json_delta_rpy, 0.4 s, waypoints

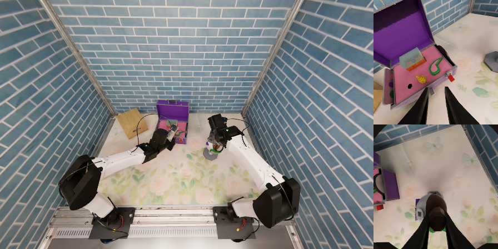R 342 -248 194, 50 -18 -84, -34 -94 0, 28. L 391 19 143, 75 -37 -54, -54 -82 -19, 30. Camera -54 -58 801, 64 -1 -77, -1 -100 1

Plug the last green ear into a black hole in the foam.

{"right": {"position": {"x": 0.2, "y": -0.1, "z": 0.0}, "rotation": {"roll": 0.5, "pitch": 0.2, "yaw": 0.1}, "grip": 0.20}, "left": {"position": {"x": -45.0, "y": -80.3, "z": 14.7}, "rotation": {"roll": 21.0, "pitch": -23.7, "yaw": -27.6}, "grip": 0.59}}
